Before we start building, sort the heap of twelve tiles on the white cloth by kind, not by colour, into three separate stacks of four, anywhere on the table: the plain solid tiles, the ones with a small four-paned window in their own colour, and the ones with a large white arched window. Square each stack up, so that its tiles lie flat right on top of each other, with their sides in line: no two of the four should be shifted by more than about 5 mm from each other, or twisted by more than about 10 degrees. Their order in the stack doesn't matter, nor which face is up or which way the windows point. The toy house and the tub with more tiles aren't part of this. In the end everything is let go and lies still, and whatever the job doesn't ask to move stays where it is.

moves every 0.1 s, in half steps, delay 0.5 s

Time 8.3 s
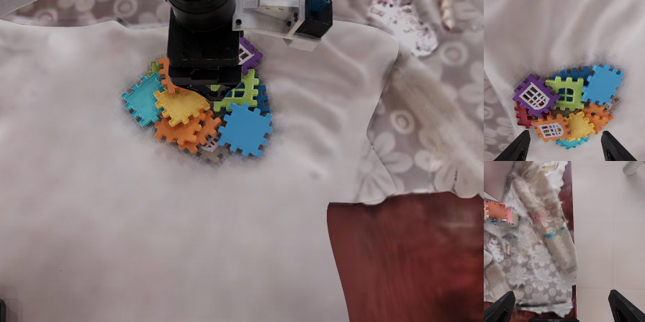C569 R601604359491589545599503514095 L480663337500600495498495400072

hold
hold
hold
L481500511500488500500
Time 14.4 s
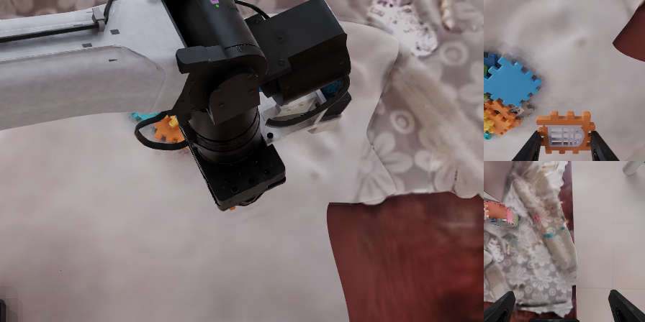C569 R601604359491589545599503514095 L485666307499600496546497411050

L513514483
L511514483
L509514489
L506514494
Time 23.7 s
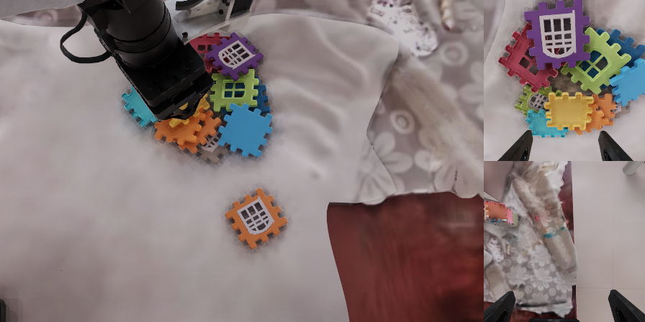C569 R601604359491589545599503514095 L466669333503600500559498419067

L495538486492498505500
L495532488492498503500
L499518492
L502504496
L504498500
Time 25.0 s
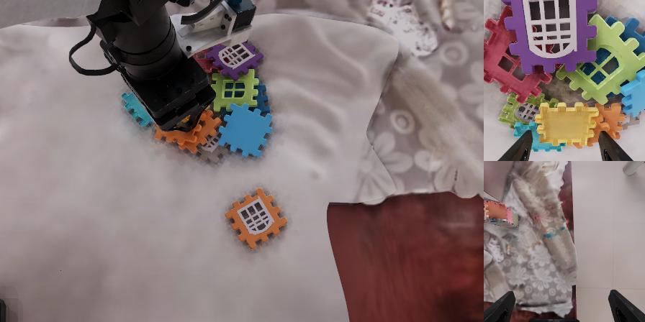C569 R601604359491589545599503514095 L465674332501600496560496420067

L500500500500500500492
L498490500
L500478500
L500456500
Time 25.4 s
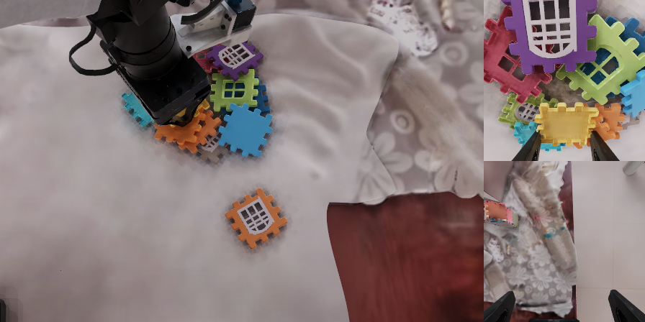C569 R601604359491589545599503514095 L465674332501600496560496420050

L502434502
L506430480504504500490
L504434454504508500490
L498452428502510502490
L495474411502512504490
L488490425502508506490
L489498431502506504490
L495498443504504502490
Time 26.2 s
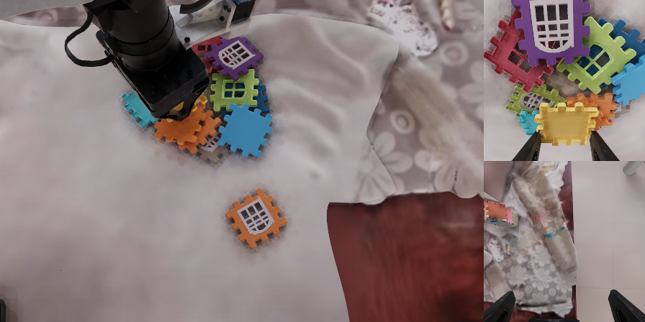C569 R601604359491589545599503514095 L466668330501600495559496420050

L498498448506506500490
L503494464508504499490
L504494472508502497490
L504494480508500497490
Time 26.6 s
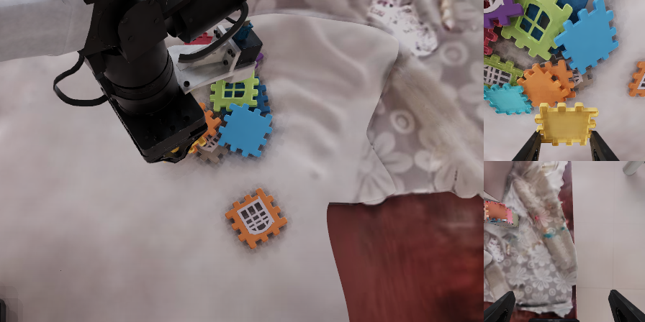C569 R601604359491589545599503514095 L465667316497600493554496416050

L504494480506500496490
L501494484506502496490
L501494488506502496490
L503492488506502496490
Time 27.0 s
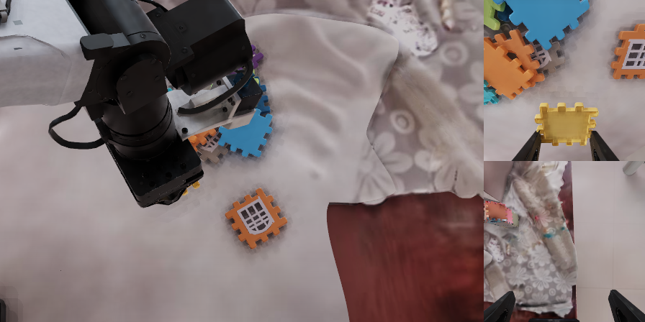C569 R601604359491589545599503514095 L464668307495600492551496414050

L503492488506502496490
L503492486506502496490
L501492492506500496490
L502490498506500496490
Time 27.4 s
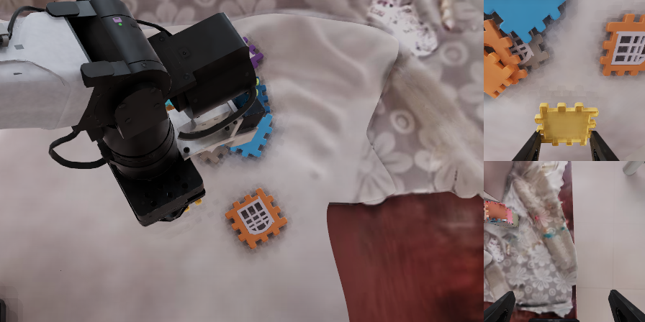C569 R601604359491589545599503514095 L465669303495600493550496414050

L502488502506500496490
L502488504506500496490
L502488502506500496490
L502488502506502496490
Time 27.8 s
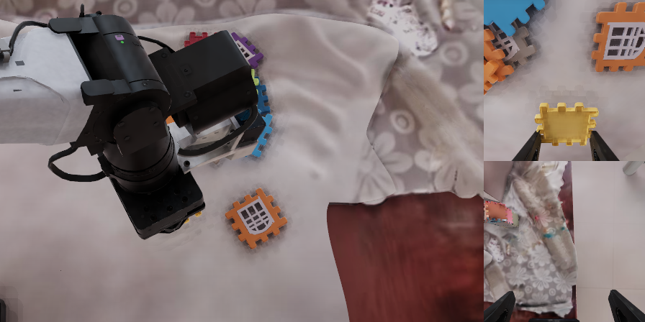C569 R601604359491589545599503514095 L465670301495600493550496413050

L502490504506502496490
L500494504
L498498504
hold
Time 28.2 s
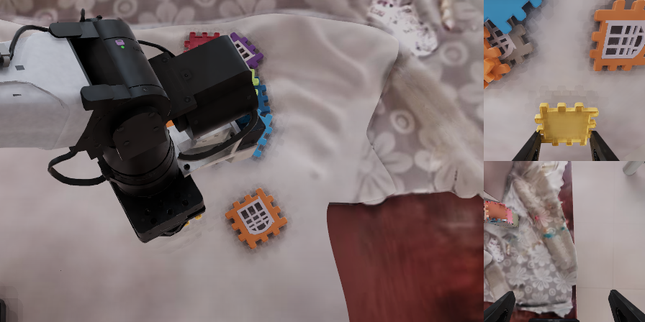C569 R601604359491589545599503514095 L465670301495600493550496414050

hold
hold
hold
L500510500
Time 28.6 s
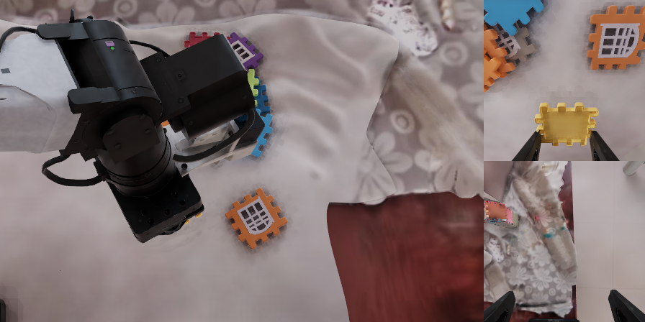C569 R601604359491589545599503514095 L465669301496600495550498413050

L502518500498498500490
L502526500
L502530502
L502530500
L500532500
L502532500
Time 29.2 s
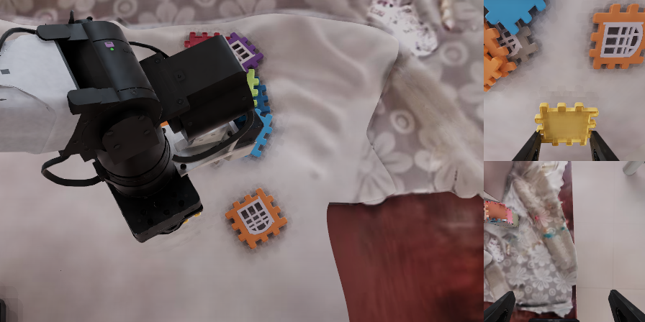C569 R601604359491589545599503514095 L464669301496600496550498413050

L500534500
L500528500
L500526500
L500524500
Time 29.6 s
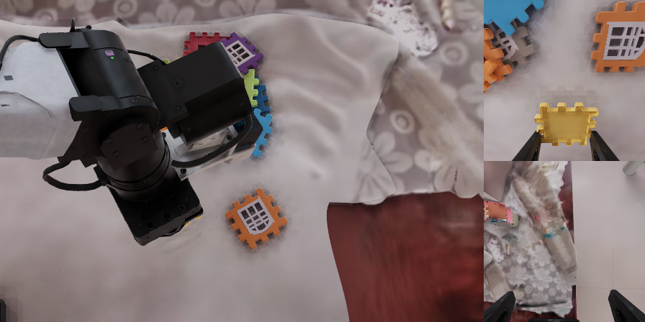C569 R601604359491589545599503514095 L465671301497600496550498413050

L498522498
L496520498
L496518498
L496518498
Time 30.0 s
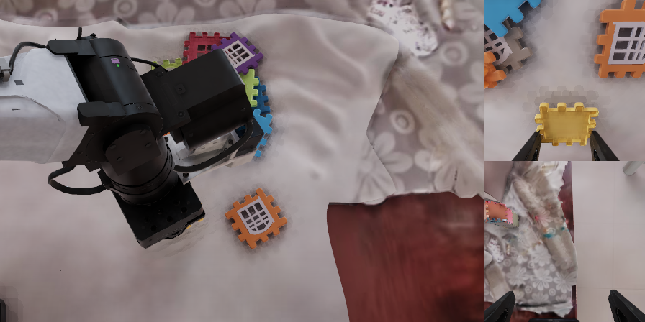C569 R601604359491589545599503514095 L465674301498600497550498413050

L496516498
L496514498
L498506498
hold
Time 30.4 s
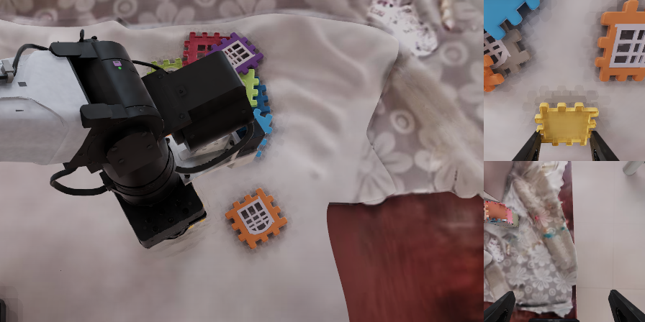C569 R601604359491589545599503514095 L465675301498600497550498413050

hold
hold
L500500500500500500514
L500500500500500498507
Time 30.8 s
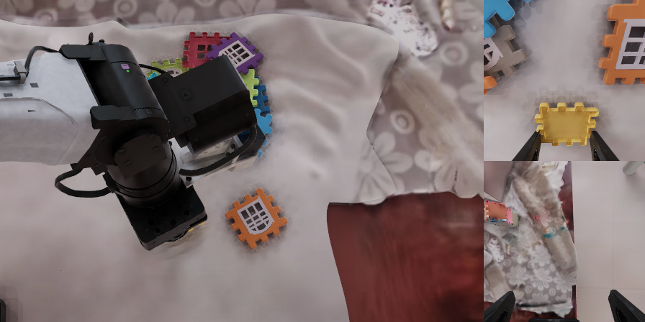C569 R601604359491589545599503514095 L465677301496600496550498413050

hold
hold
L502486500
L504476500
L504454502500500498509
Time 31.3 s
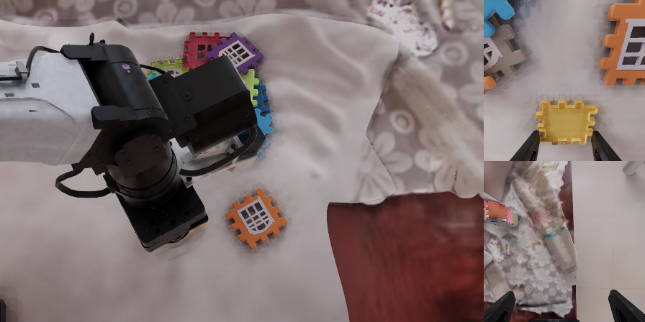C569 R601604359491589545599503514095 L465677301496600496550498413060

L506432502502500498509
L513424515500514494506
L514428525500530494500
L511446539498544496500
L510462549496550498500
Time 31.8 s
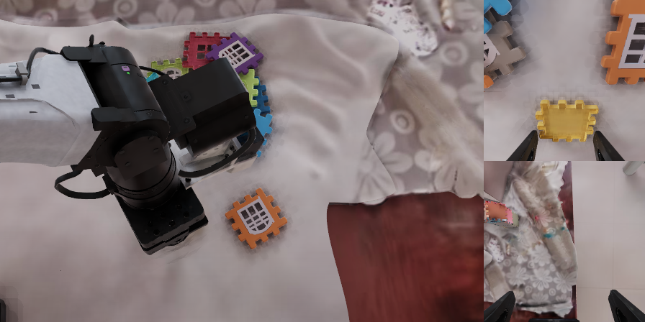C569 R601604359491589545599503514095 L464677301495600495550498413059

L512476555494556500500
L512488555494558502500
L512490555494560500500
L514490555494560500500
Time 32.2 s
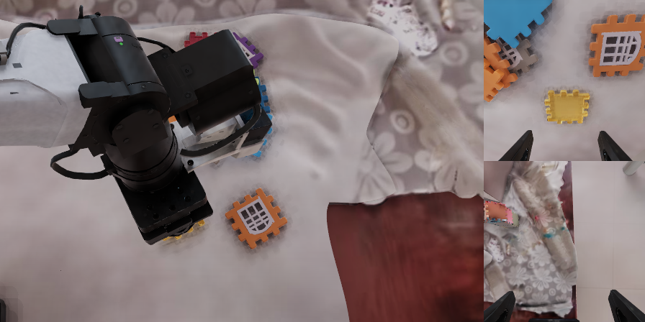C569 R601604359491589545599503514095 L467667304497600496543498410066

L515490557494562498500
L517492558492562497500
L516492555492562499500
L516492555492560499500
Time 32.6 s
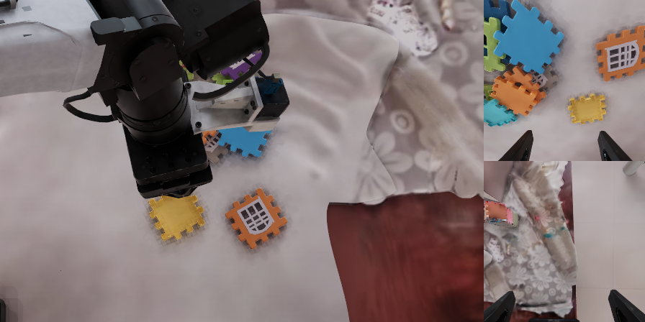C569 R601604359491589545599503514095 L469666313496600495520496402066

L514494553492560499500
L510494553492560499500
L510496553492560499500
L510496553492560499500
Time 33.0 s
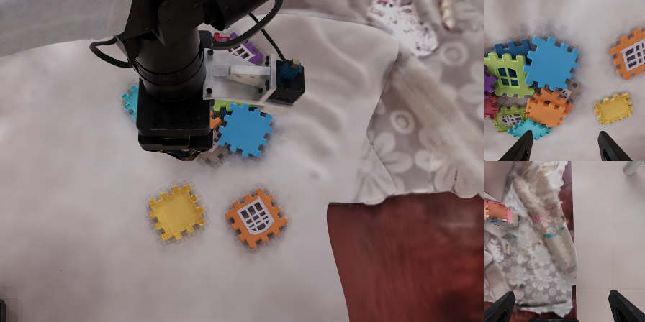C569 R601604359491589545599503514095 L473665324496600494494494400066

L508496553492560501500
L506496551492560501500
L499496532492546503500
L494498526492542503500
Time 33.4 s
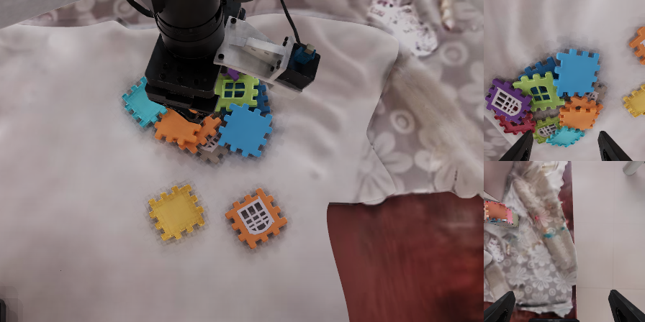C569 R601604359491589545599503514095 L477665333495600494468492405066

L492498521492538505500
L496498528494536504500
L494498522494528504500
L489498515494524506500
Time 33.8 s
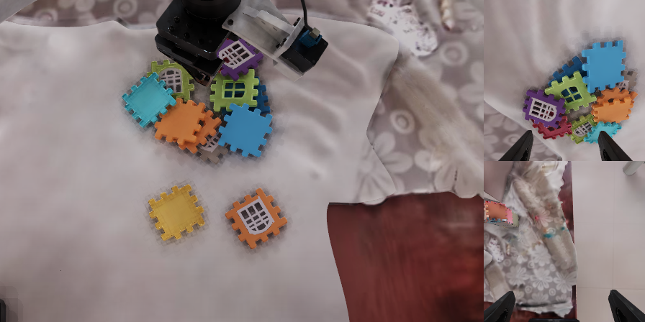C569 R601604359491589545599503514095 L481666343496600493446492416066

L489498511494520506500
L491498513496518506500
L491500513496516506500
L489500513494516506500
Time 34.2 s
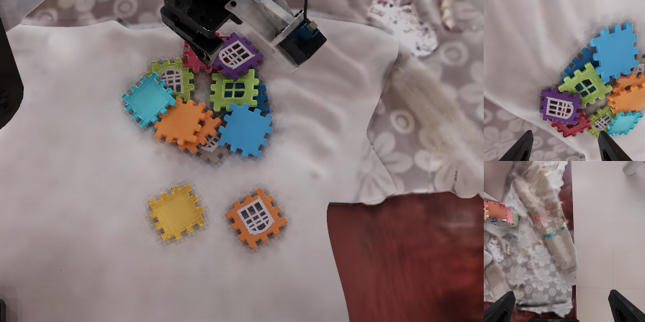C569 R601604359491589545599503514095 L482666347495600493434491426066

L489500511494514504500
L486500505494510506500
L482500497494508506500
L484500495496506506500
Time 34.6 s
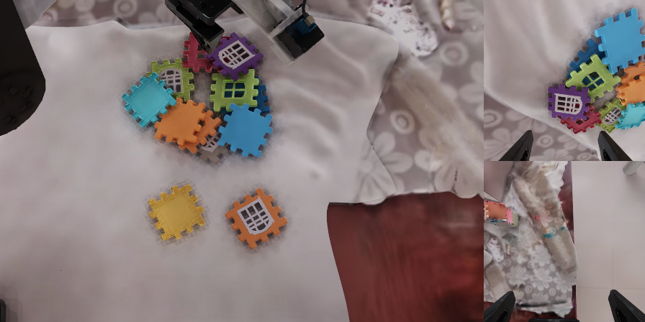C569 R601604359491589545599503514095 L483666350494600493428491431066

L486500495496504504500
L486500495496504504500
L488500495496504504500
L488498495
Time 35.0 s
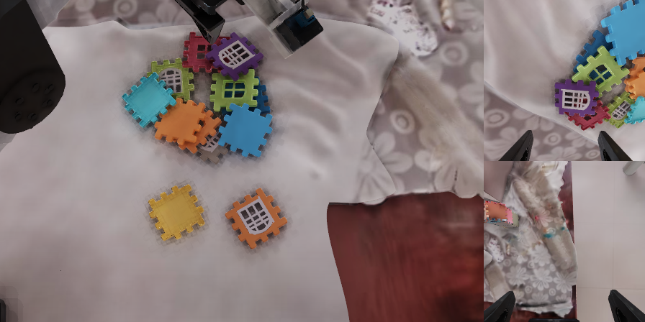C569 R601604359491589545599503514095 L483666352494600492426490434066

L490498497
L494498500
hold
hold
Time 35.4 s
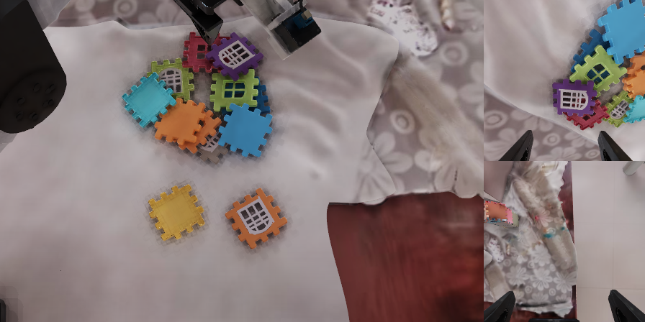C569 R601604359491589545599503514095 L483666351493599492425489435066

hold
hold
hold
hold
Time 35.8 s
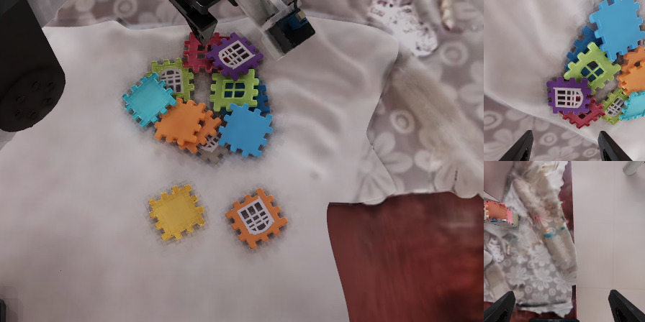C569 R601604359491589545599503514095 L481666351492599490424487436066

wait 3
L509510489498500502500
L516520477496500506500
L514520477496500506500
L514528475493498507500
L510528473493498507500
L508530475493498507500
L506524476496498506500
L502526480496498506500
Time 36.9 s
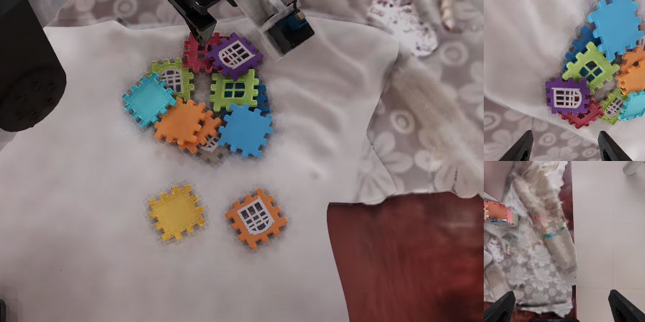C569 R601604359491589545599503514095 L482667350491599490424486436066

L501528484
L505524490
L507518493
L508512495
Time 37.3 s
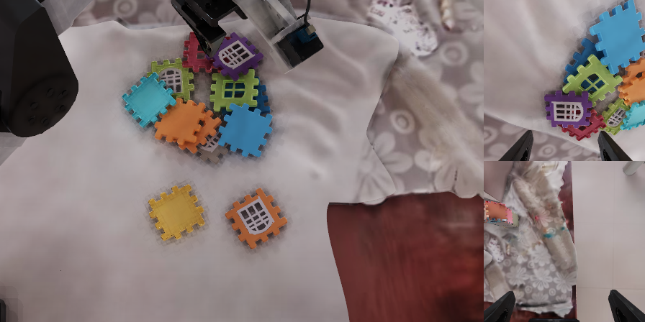C569 R601604359491589545599503514095 L483669348489599488424484437066

L510506497
L510500497
L510500497
L510500497
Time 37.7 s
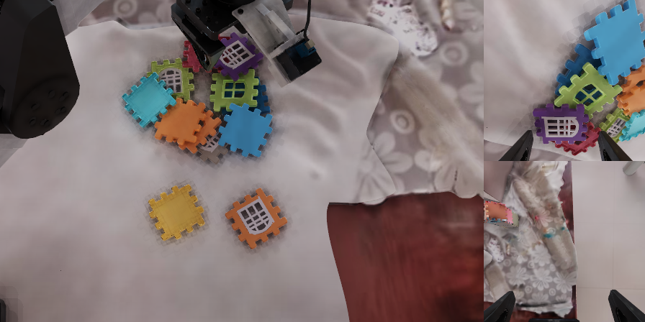C569 R601604359491589545599503514095 L481674346486598485425479437066

L510500497
L510500497
L510500497
L510500497
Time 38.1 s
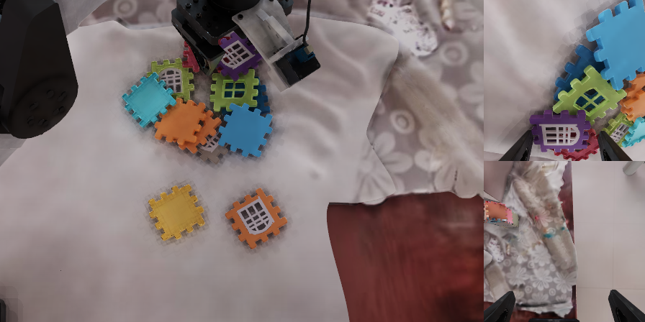C569 R601604359491589545599503514095 L481675346485598485425479437066

L510500497
L510498497
L510498497
L508500499
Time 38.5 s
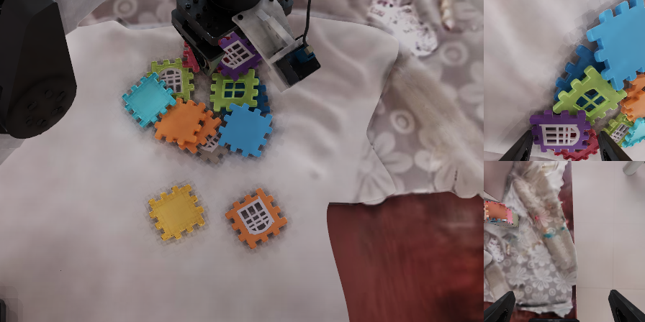C569 R601604359491589545599503514095 L481675346486598486426480436066

L504498498
hold
hold
hold
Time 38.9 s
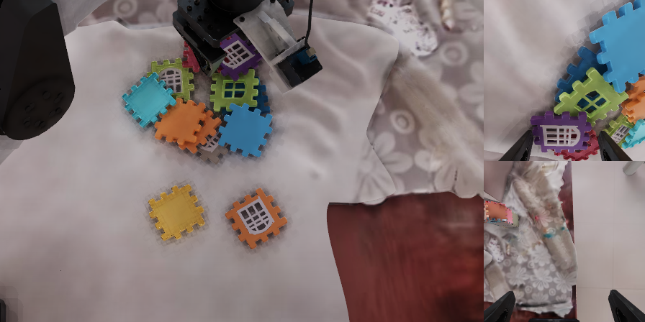C569 R601604359491589545599503514095 L482675346486598487426481436066

L500498498498500498475
L500498498498500498475
L496498500498500500488
L494498500500500502492
L494498500500500502492
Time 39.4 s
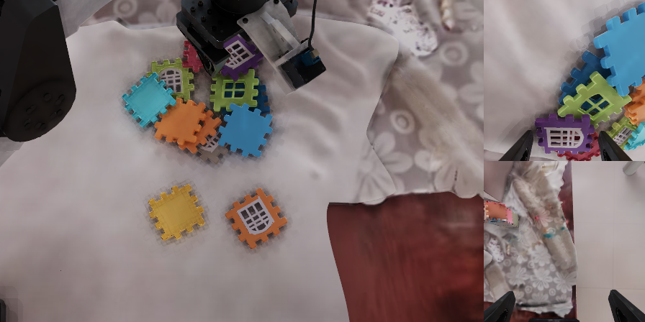C569 R601604359491589545599503514095 L483675346486598488425481436066

L496498500500500502492
L496488500
L498478502
L498456502
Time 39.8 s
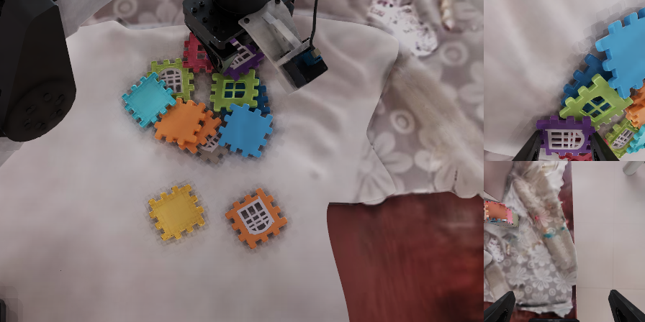C569 R601604359491589545599503514095 L483676346487598487425482436050

L498438502
L495454486500486504490
L489474467497470510490
L490482453497456510490
L497480442504450506490
L510476445510446501490
L522478454516444495490
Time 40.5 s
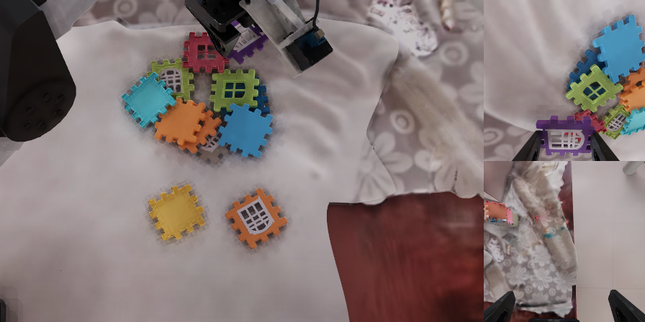C569 R601604359491589545599503514095 L485668347491599490425487435050

L527486462519442493490
L525494464516442495490
L527496464516440495490
L527496464518440495490
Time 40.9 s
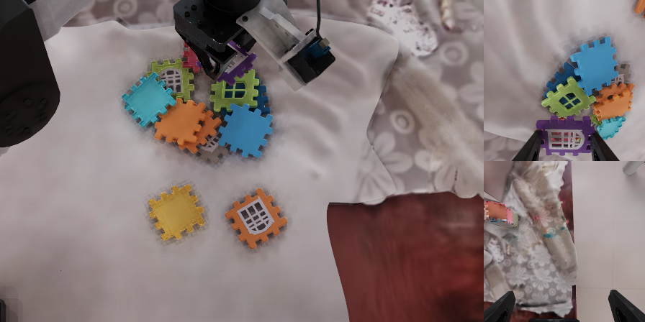C569 R601604359491589545599503514095 L481667337486598484441479422050

L525496462518440495490
L525494462518440495490
L525496464519440493490
L525496464516440495490
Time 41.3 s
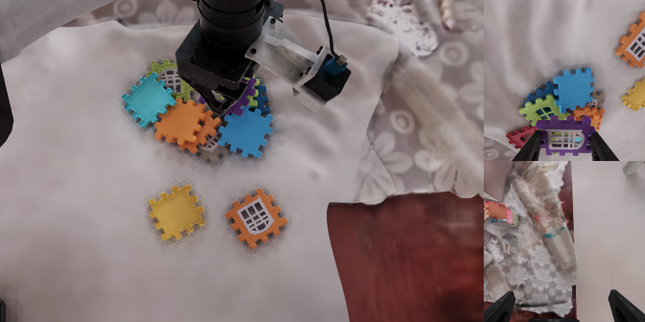C569 R601604359491589545599503514095 L483666329489598486463483409050

L523498466516440495490
L525498466518440495490
L523500464518440495490
L523498466518440495490
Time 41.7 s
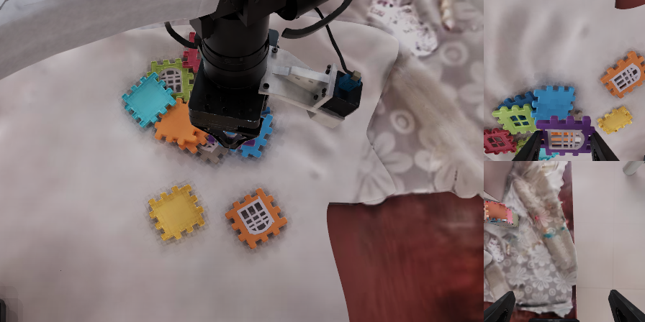C569 R601604359491589545599503514095 L484667320492599489487488402050

L519496485516454495490
L517496491516456495490
L515496493516460495490
L513496489516462497490
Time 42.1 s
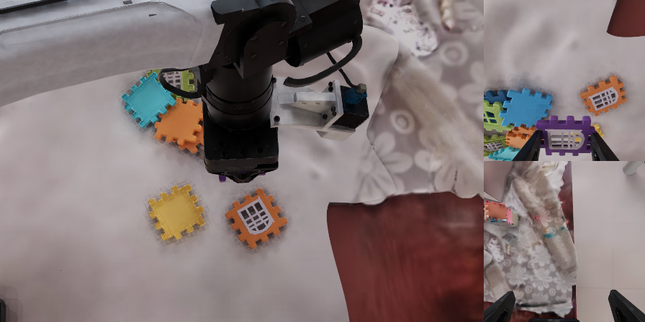C569 R601604359491589545599503514095 L486668312493599491510491401050

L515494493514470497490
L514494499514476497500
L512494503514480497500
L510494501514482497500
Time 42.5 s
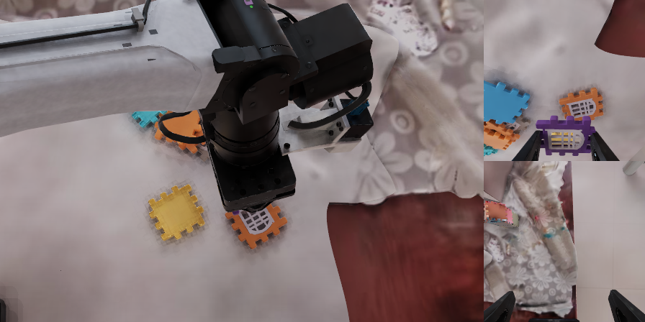C569 R601604359491589545599503514095 L487669305495600492533494406050

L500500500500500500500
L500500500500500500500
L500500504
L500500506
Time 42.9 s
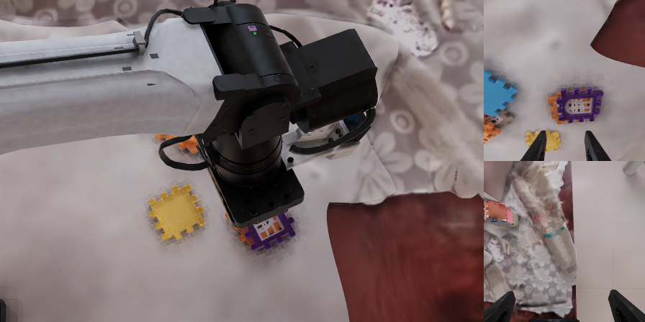C569 R601604359491589545599503514095 L488669302496600493544496410040

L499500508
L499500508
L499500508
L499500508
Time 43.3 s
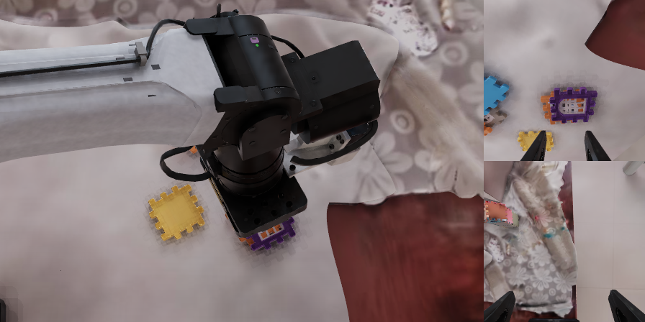C569 R601604359491589545599503514095 L488669300496600492545495411040

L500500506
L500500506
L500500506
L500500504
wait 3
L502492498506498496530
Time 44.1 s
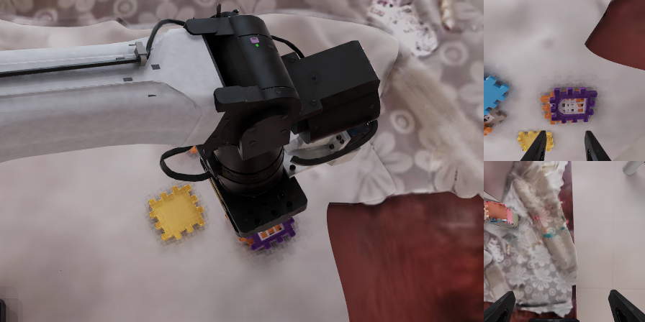C569 R601604359491589545599503514095 L488669300496600493545496411040

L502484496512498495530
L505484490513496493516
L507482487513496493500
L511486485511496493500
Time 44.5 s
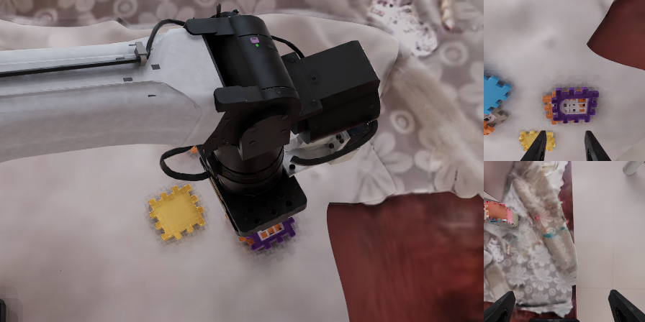C569 R601604359491589545599503514095 L488669300496600494545496411040

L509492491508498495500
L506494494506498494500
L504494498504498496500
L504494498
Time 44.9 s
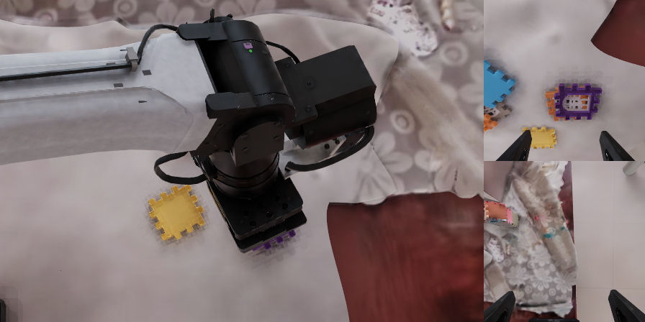C569 R601604359491589545599503514095 L487668300496600498546500411070

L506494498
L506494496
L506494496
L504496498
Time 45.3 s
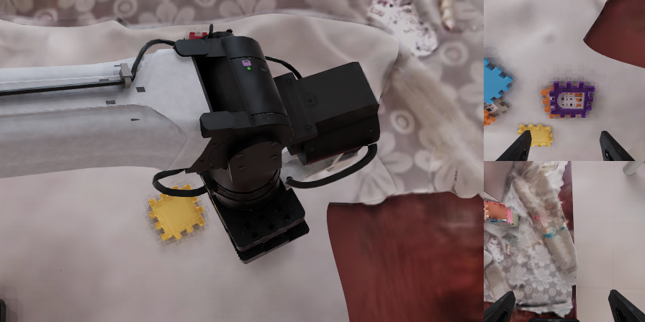C569 R601604359491589545599503514095 L487668299496600501546502411070

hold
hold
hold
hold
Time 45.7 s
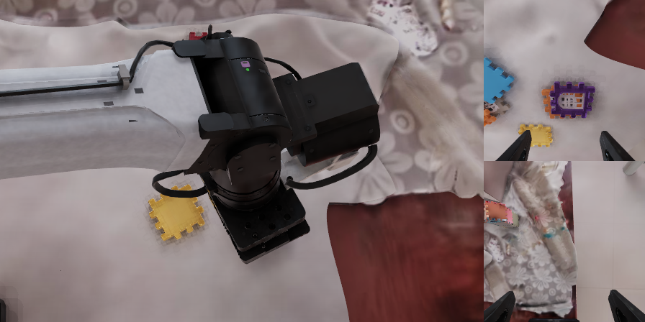C569 R601604359491589545599503514095 L488667299497600501546502411070

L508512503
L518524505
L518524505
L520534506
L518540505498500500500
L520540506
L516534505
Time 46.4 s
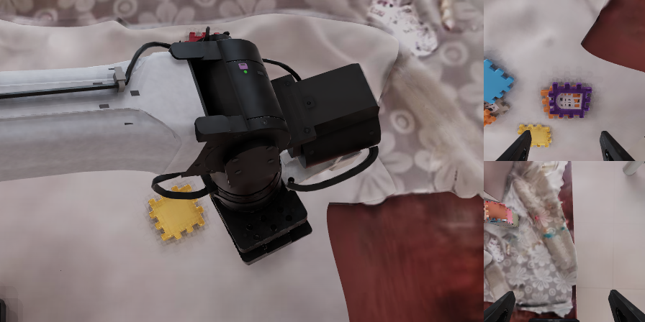C569 R601604359491589545599503514095 L489667299499600502547502412070

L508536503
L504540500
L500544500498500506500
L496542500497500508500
